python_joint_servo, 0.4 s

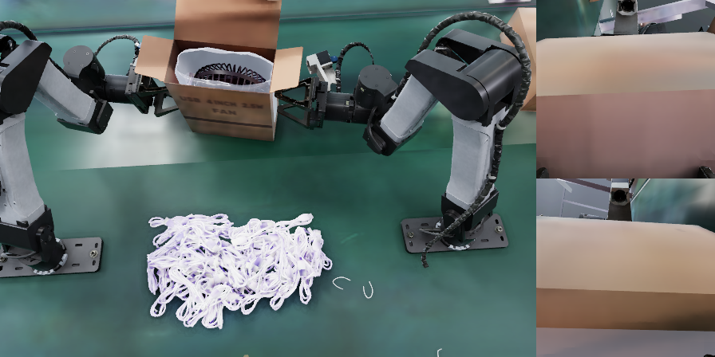R joints 35 113 29 82 -44 74, 264 -75 119, 20 98 -3, 25 -8 -97, 86. L joints -16 123 44 83 84 -81, 299 138 117, -17 -98 1, -21 4 98, 85. Camera -235 -30 809, 43 -1 -90, -6 -100 -2
right.servo_j([0.609, 1.972, 0.500, 1.437, -0.760, 1.286])
right.gripper.move(0.086)
left.servo_j([-0.285, 2.148, 0.765, 1.449, 1.460, -1.418])
left.gripper.move(0.085)

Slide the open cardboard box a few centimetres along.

right.servo_j([0.597, 1.963, 0.578, 1.318, -0.856, 0.872])
right.gripper.move(0.085)
left.servo_j([-0.305, 2.121, 0.798, 1.326, 1.474, -0.932])
left.gripper.move(0.086)
